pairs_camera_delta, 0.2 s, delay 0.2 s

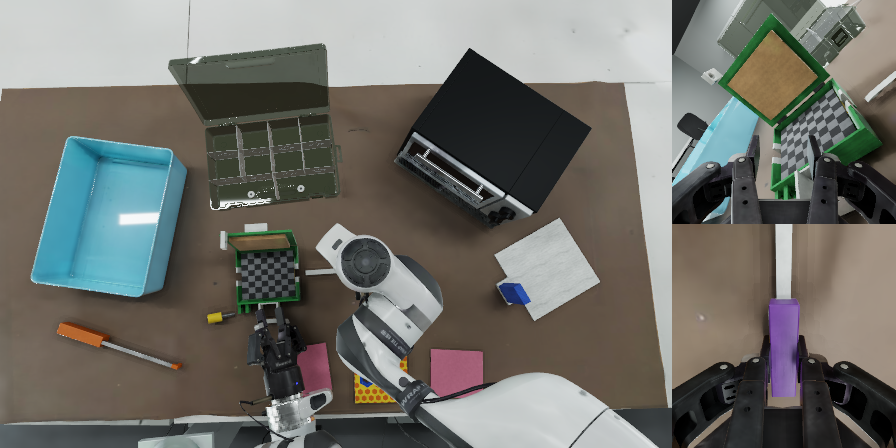R 54 104 844, 4 15 99, -7 -99 16, 22. L -139 189 774, -25 -91 31, 66 7 75, 45. Camera 877, 1 -14 -99

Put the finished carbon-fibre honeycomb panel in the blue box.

R: position x=-8 y=+0 z=+12 rotation rx=-0.1 ry=+0.0 rz=+0.2 grip=-22 | L: position x=+0 y=+0 z=+0 rotation rx=+0.0 ry=+0.1 rz=+0.0 grip=-1
